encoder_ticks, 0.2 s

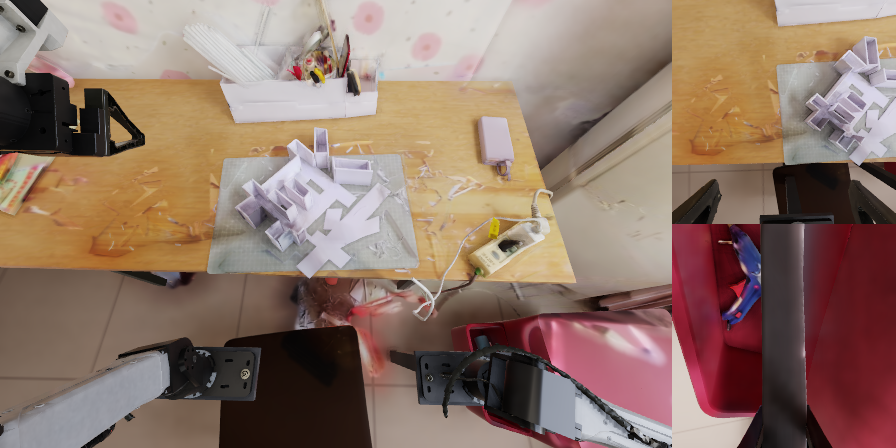R joints -109 181 60 48 -4 -119, -79 -514 380, -3 -30 -95, 18 -94 29, 25. L joints 13 76 99 -85 8 12, 271 287 1046, 47 -3 -88, -3 -100 3, 92. Camera 56 -1 1291, 40 1 -92, 2 -100 -1
804,4109,2726,2600,2003,699,25,2194,2918,3170,1079,2139,2184,92

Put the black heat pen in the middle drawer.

805,4148,2730,2585,1996,702,0,2194,2918,3170,1079,2139,2184,93
